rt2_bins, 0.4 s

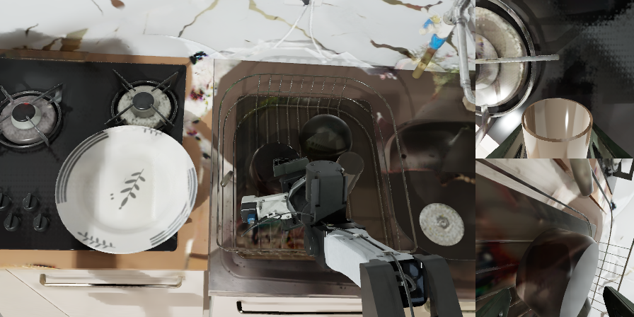R 398 -148 47, 71 28 -64, 61 21 77, 91. L 385 535 42, 7 26 -96, 68 -72 -14, 61. Camera -14 2 915, 47 -6 -88, -1 -100 7

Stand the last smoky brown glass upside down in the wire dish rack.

0 116 136 174 141 129 136 0 109 78 181 113 118 129 134
